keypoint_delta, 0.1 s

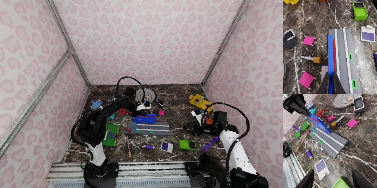R 284 713 351, -73 55 42, 67 45 58, 60. L 18 736 453, 72 70 -4, -6 0 -100, 9. Camera 874, 0 75 66, 100 0 0

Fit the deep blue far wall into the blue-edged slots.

R500500500497498498503502503 L500503500500501509499501491
